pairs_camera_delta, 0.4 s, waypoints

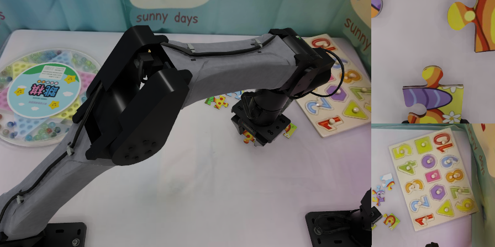R 381 -185 380, -3 3 100, 100 0 3, 0. L 148 27 592, -2 51 86, 69 63 -36, 40. Camera 533, 3 -51 -86

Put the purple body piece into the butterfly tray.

R: position x=+0 y=-1 z=+0 rotation rx=+0.4 ry=+0.2 rz=+0.0 | L: position x=-2 y=+0 z=+0 rotation rx=+0.3 ry=-0.6 rz=-0.1 grip=-6
